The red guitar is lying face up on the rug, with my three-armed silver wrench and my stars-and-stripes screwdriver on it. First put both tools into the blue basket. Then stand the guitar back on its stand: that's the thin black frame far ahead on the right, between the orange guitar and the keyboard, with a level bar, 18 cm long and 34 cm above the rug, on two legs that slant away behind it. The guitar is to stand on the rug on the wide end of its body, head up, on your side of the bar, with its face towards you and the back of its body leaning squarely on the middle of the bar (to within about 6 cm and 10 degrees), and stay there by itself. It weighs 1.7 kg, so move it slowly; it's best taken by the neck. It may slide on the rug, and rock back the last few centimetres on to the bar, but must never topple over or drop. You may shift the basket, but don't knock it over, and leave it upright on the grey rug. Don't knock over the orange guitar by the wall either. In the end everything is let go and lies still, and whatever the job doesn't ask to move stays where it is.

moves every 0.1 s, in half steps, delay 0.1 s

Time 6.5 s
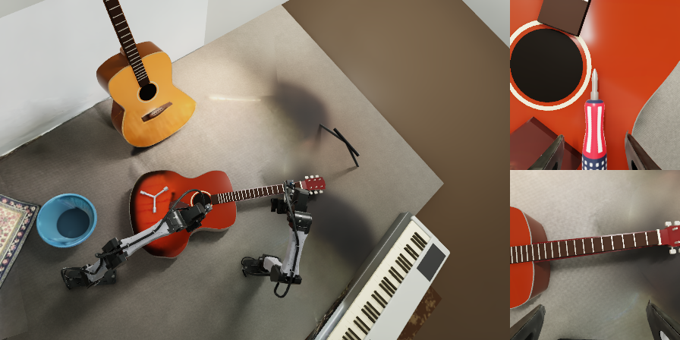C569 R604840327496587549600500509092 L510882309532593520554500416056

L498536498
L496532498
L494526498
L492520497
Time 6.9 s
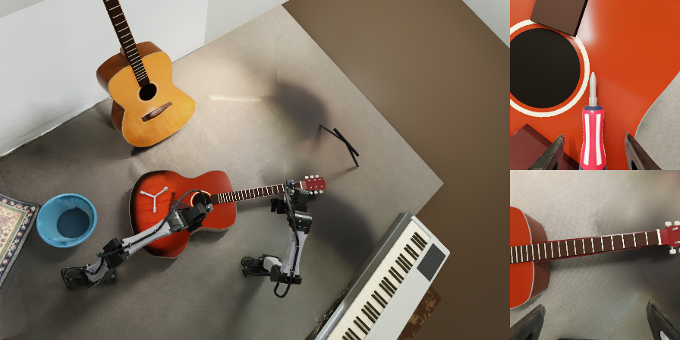C569 R604840327496587549600500509092 L510884309532593520554500416056

L492518497
L492518497
L494512500
L496506502
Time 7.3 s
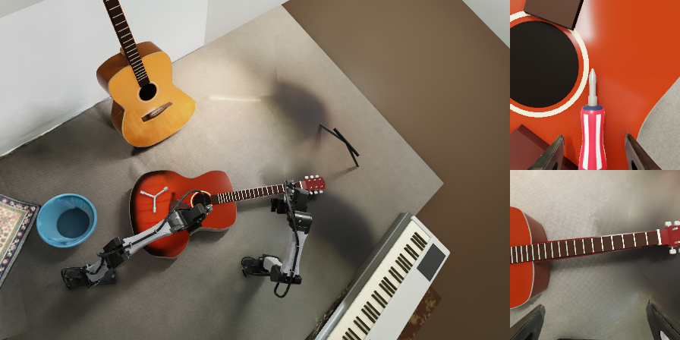C569 R604840327496587549600500509092 L510886309530593519554500416056

L498504502
hold
hold
hold
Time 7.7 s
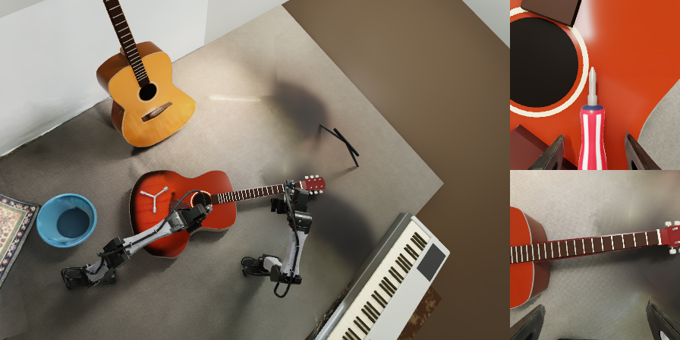C569 R604840327496587549600500509092 L510886308530593519554500416056

L500500500500500500460
L500500500500500500460
L500500500500500500465
L500500500500500500476
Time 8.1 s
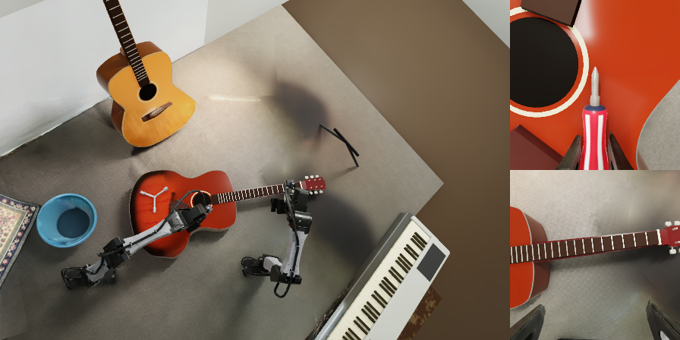C569 R604840327496587549600500509092 L510887308530593519554500416024

L500500500500500500476
L500500500500500500476
L498474500
L496448500
L486424503
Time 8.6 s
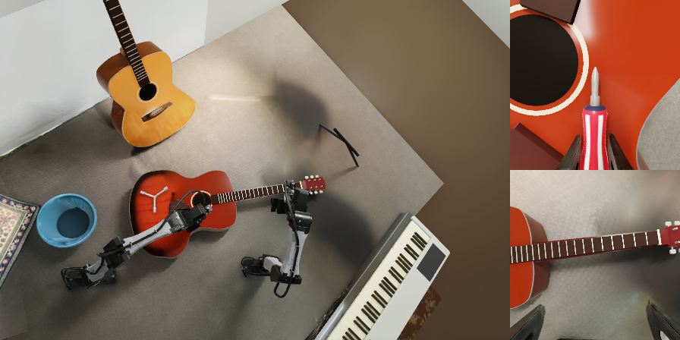C569 R604840327496587549600500509092 L508886307527595517554500416024

L481408509505496492490
L457416509505492490490
L439422505507490491490
L417426507507486489490
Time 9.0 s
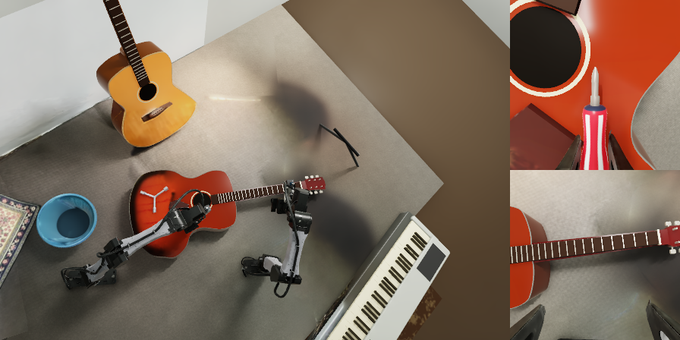C569 R604840327496587549600500509092 L503881306524596516554500416024

L411432509509484487490
L409446507507484489490
L407458505507484493490
L409464505507484493490
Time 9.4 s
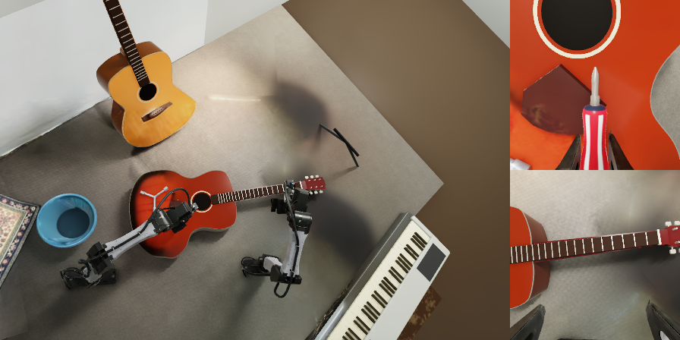C569 R604840327496587549600500509092 L489877306525595519560500420024

L409464505507484493490
L409462505507484491490
L411462505509484491490
L411464503509484493490
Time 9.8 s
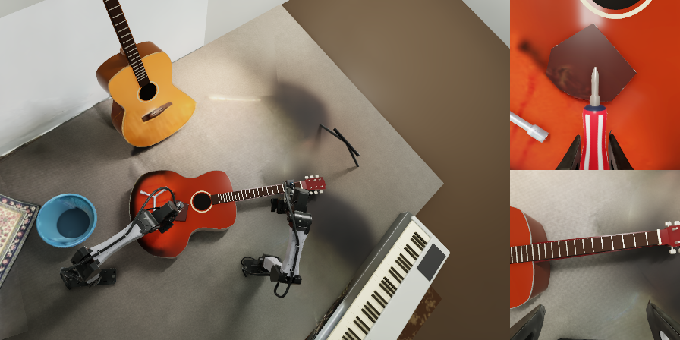C569 R604840327496587549600500509092 L475877306524595521567500426024

L413468503507486493490
L413470503507486493490
L411472503509488493490
L414474501509488493490
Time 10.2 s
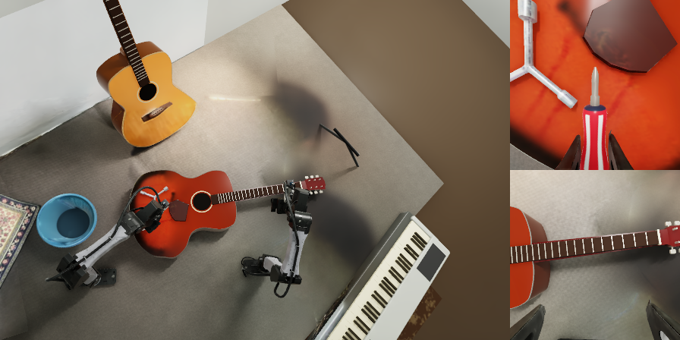C569 R604840327496587549600500509092 L460877306521595523573500432024

L416474499509490493490
L418476499507490493490
L418478497506492494490
L418478495506492494490
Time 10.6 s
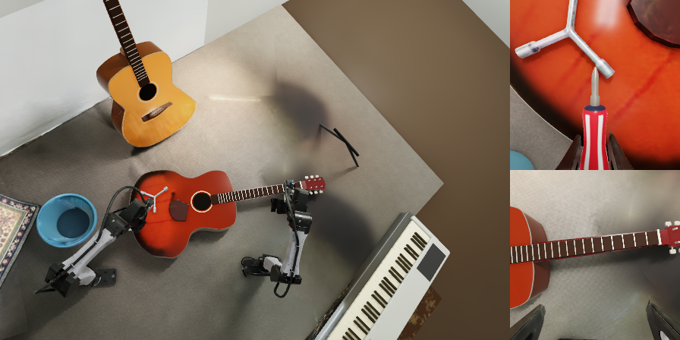C569 R604840327496587549600500509092 L446877306520594526579500438024

L416480493506492494490
L416482491504492494490
L416484491504494496490
L419486489504494496490
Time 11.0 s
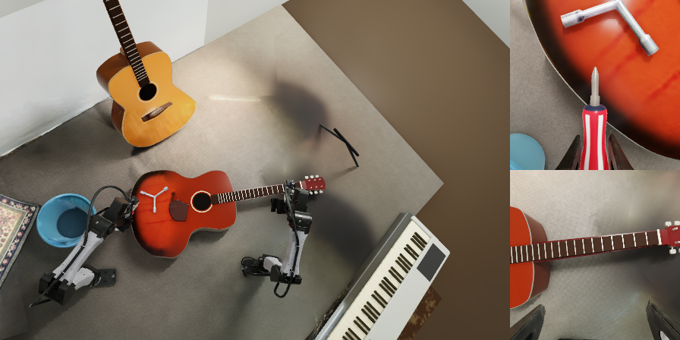C569 R604840327496587549600500509092 L431877307518594528584500445024

L419486489504494496490
L421486488506494496490
L421486490506496496490
L423488488506496496490
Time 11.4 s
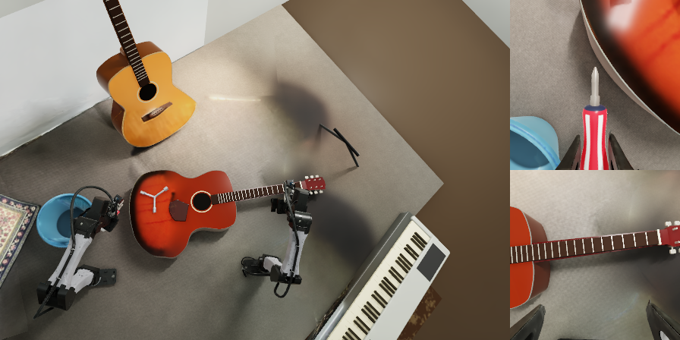C569 R604840327496587549600500509092 L416877306516594529588500452024

L423488490506498496490
L425488488506498496490
L427488490506498496490
L429488488506498496490
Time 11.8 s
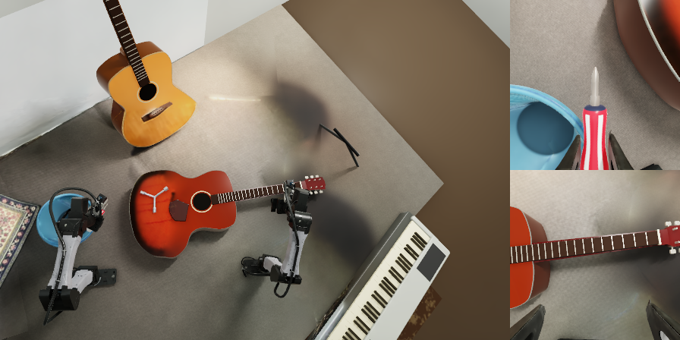C569 R604840327496587549600500509092 L402878306514594530591500460024

L429488490506498496490
L429490490506498496490
L430492494506500498490
L456490498506504498490
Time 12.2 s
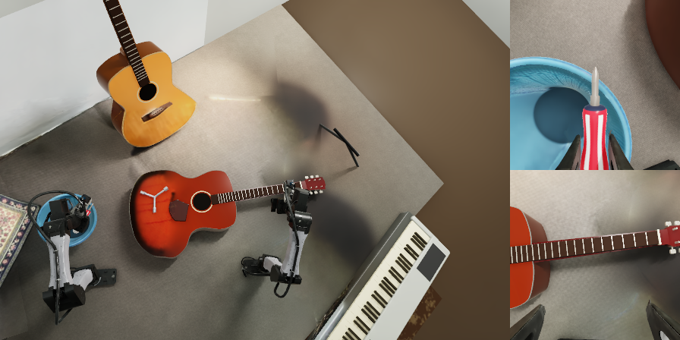C569 R604840327496587549600500509092 L388879304512594531594499466024

L462486501506504498490
L462480503508502499490
L457478505508498499490
L467474507510500499490
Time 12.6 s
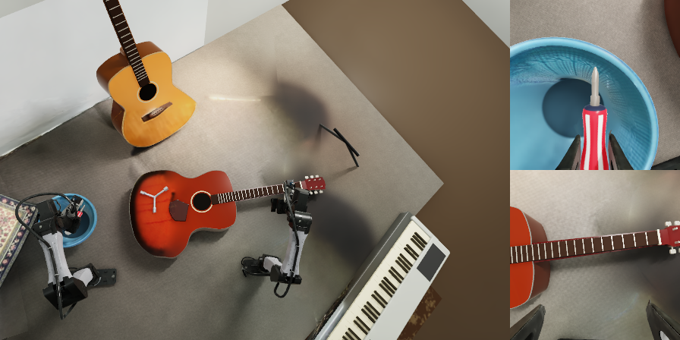C569 R604840327496587549600500509092 L381880303512595530595498468024

L473474508510500501490
L475474508510500501490
L477474508510500501490
L477474508510500501490
